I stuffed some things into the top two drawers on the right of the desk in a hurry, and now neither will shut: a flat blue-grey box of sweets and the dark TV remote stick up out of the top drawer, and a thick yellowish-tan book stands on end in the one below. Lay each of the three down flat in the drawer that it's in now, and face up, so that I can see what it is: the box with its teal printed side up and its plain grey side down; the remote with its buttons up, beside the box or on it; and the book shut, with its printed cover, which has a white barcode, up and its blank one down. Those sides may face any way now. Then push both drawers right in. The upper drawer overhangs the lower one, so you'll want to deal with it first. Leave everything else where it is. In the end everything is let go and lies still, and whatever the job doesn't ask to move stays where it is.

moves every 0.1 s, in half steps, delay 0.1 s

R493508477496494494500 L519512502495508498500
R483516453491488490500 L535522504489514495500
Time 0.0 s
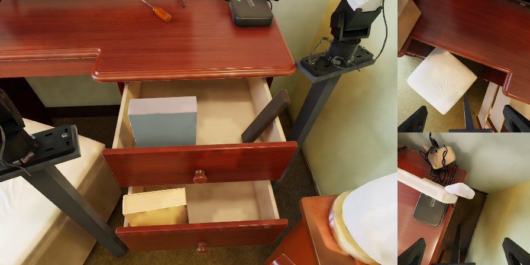C552 R580534465483588544593500536094 L375533378483589543592498539095

R473526432488476484500 L557536505481524494500
R468528418489468480500 L566544503475528491500
R482518437494478484500 L549536497479520493500
R483522444495474482500 L547538492476520494500
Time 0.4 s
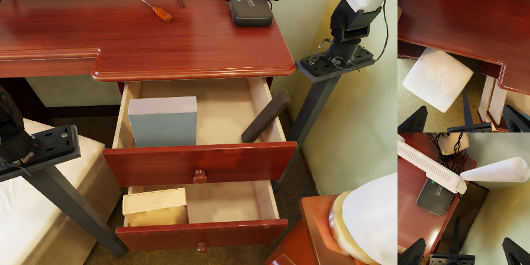C552 R573538454483592535587497550094 L385538381492592538597497526095

R479528447493468482500 L552538490476524496500
R467538440492458479500 L566544489473530497500
R466540437492456479500 L568546488471532496500
R472540440494456480500 L565546485471530496500
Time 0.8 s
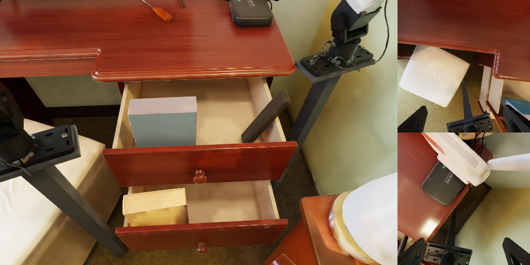C552 R567544446485595527575493566094 L394543382499595530599497512095

R475538443495456481500 L564544484472530499500
R476538444495454481500 L563542482472532499500
R476536446497454481500 L561540481474532500500
R478536447499454482500 L559538480473532501500
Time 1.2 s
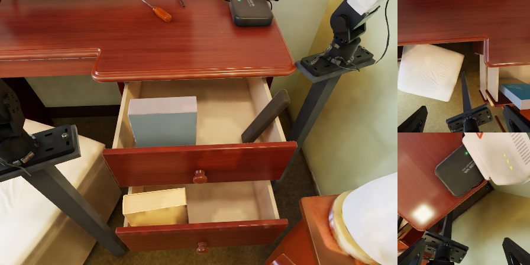C552 R562551438487597520558491581094 L404548382504598521600497497095

R478536447501452483500 L558538477475532502500
R479534449502452486492 L559538475474532504500
R479534449504452486492 L556538472476532505500
R480534450505452489490 L556536472476532505494
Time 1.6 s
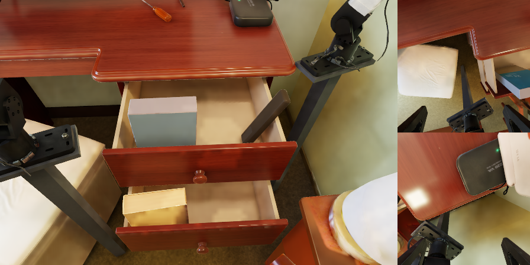C552 R557558429491599515534489593089 L415553382506599512598496480095

R480532450505452489493 L554536471476532505494
R484532452506452492490 L553534469477532507495
R484532452506452492494 L552536466477534507500
R487532451506452492491 L550534465479534508500
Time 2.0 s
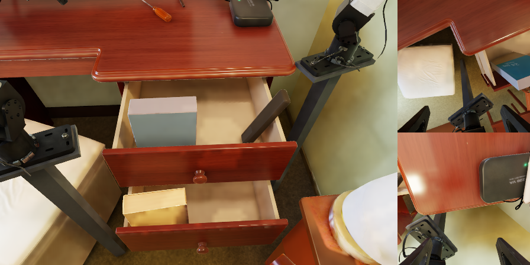C552 R553565418494599513504487599076 L426559379506600501592495461088

R485530450507452494494 L548534466479534508500
R485532450506452496490 L548532466481534509495
R487532449506452496493 L548532466483534510495
R489530450507450499491 L548532466485532509495
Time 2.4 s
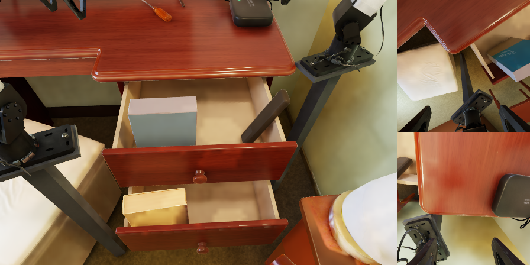C552 R550571409494599513478487597064 L436564375503600493583494445083

R489528450507450499494 L548532466487532510500
R492528448508450501495 L546530465487532510500
R490528448508450501500 L546530465489534510500
R493528447507450503500 L544532465489534510500
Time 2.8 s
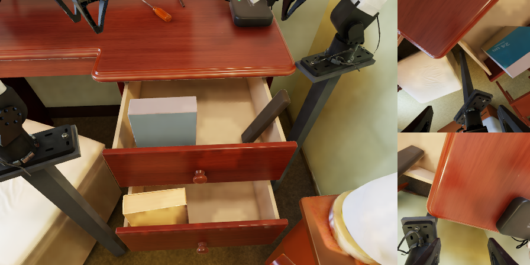C552 R548577399492599513452485586057 L446568371499599489572494431081

R492528448507452505500 L545532463491534511500
R495526447508452506500 L545532463491534511500
R495526446508450508500 L543532462493534512500
R495524446507450510500 L542532464493532510500
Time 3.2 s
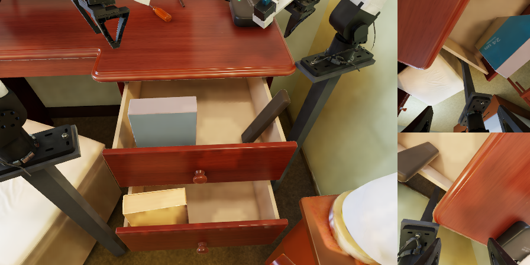C552 R548583389488598513431482570057 L456573366494599488559494419081

R495524446506452511500 L540530463495532511500
R496522444505452513500 L541530461498532510500
R497522442504452515500 L542532459498534510500
R498520440504452517500 L542532459500534511500
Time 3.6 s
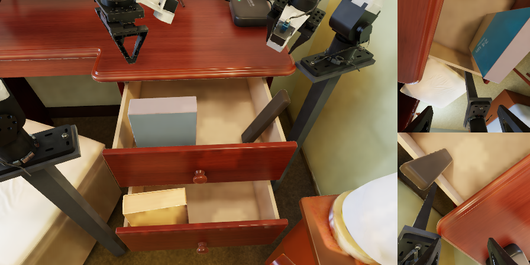C552 R548587380482598511417479551057 L464577361490599489546495411081

R498520440504452517500 L542534459500534509500
R497518437502452520500 L544534460503534508500
R496520435501454522500 L547534462504534506500
R500524441499458522500 L545538463506532507500
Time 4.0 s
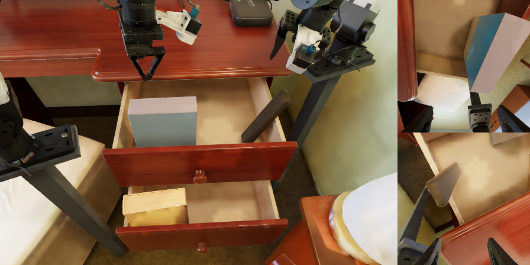C552 R550592368472596505407472524057 L474582353488599494526497404081

R500522450500464520500 L537540466505528509500
R502520461502470516500 L527534473505522509500
R497510472501480513500 L512526483503514508500
R500514485503484508500 L502524486502512510500
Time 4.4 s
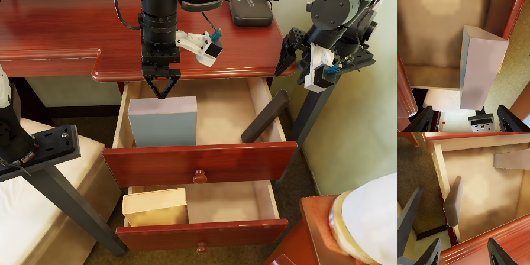C552 R552596361466594499406466508057 L482587348487599498513500401081

R505518493505488504500 L493522486500510511500
R511520500508488501500 L490524483498510514500
R513518501508490501500 L488524482498510514500
R510516502508492501500 L488522484498508514500
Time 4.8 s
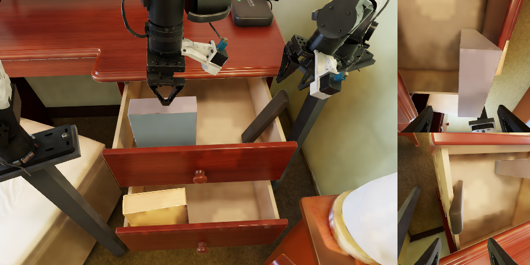C552 R553599360465594498406465503057 L483590346486599499510501400081

R510516502506492501500 L485518485499508513500
R509516504506492501500 L485518485498508514500
R509516504506492501500 L484518486498508514500
R505510502506494501500 L483516488498506514500
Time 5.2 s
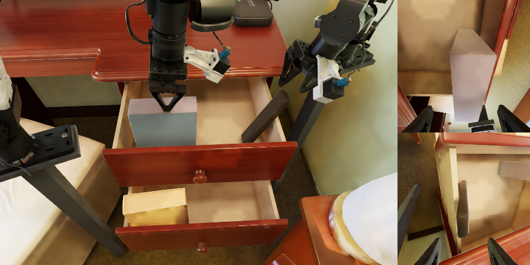C552 R555602360465594499406465499057 L484592344485599499507501400081

R503506503506496501500 L484510493499504513500
L483506495500504511500
L482506496500504511500
L482506496498504510500
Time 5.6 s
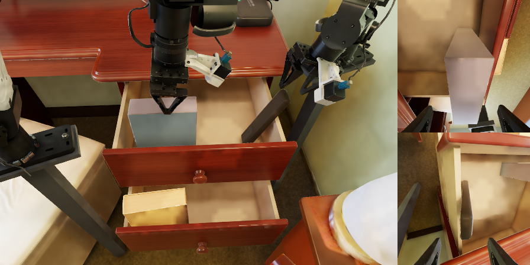C552 R555602360466594499406466498057 L484593344484599500506501400081

L480506496498502510500
L481506494498502510500
L483504495498502510500
L486500496499502508500
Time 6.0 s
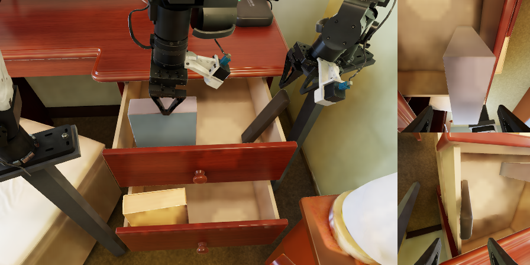C552 R555602360465594500406465497057 L483593344482598500506501400081

L493498497
L496498498
hold
hold
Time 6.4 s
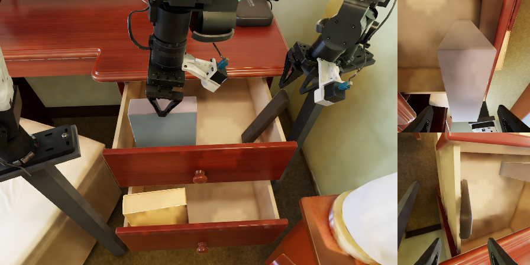C552 R555602360465594500406465497057 L481594343479598499505500400081

L504498502
L504498502
L504498502
L504498502
L504498502
L504498502
L504498502
L504498502
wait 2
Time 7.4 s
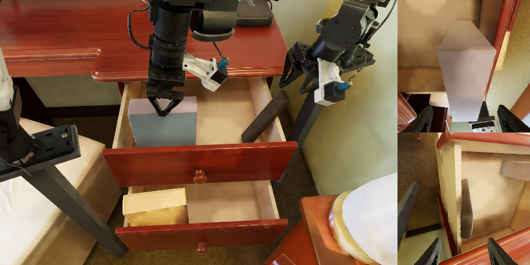C552 R555602361465594501406465496057 L482593343479598499505500400081

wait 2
L496522500
L494538499
L491548500
L491550500
L497544503
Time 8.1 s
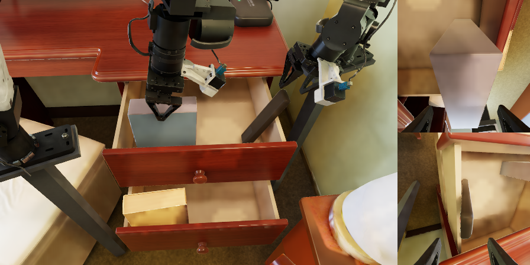C552 R555602361465594501406465496057 L480598343478597499505500400081

L499538502
L499534502
L497530501
L497528501
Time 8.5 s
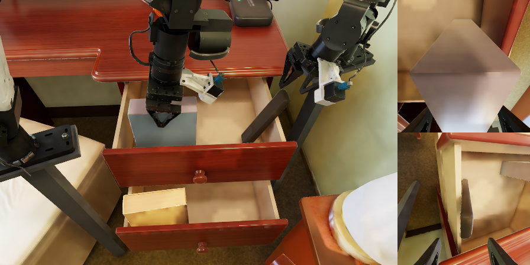C552 R555602361465594501406465496057 L480602343479598499504500400081

L496528500
L495528502
L493524501
L495518502501498498485
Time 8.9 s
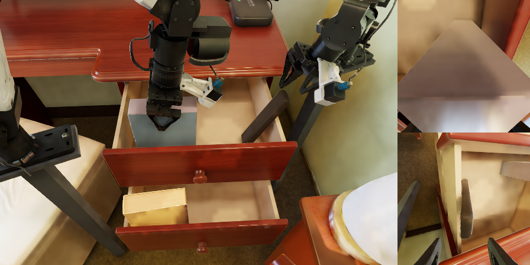C552 R555602361465594501406465496057 L480605343479598499504500400081

L496512500501498498485
L496510500501498498492
L495510502
L494510499
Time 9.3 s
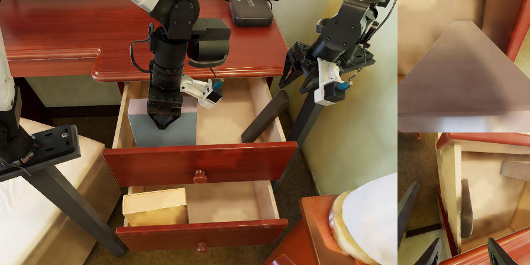C552 R555602361465594501406465496057 L480606343480598499504500400066

L496506500
L499502502500498500460
L501500503501500498460
L501498503500500500460
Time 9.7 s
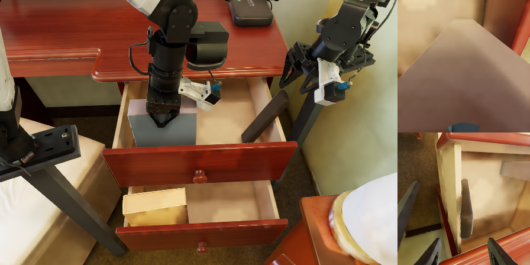C552 R555602361465594501406465496057 L479607343479598500504501400047

L500498500498500499460
L500498500498498499460
hold
hold
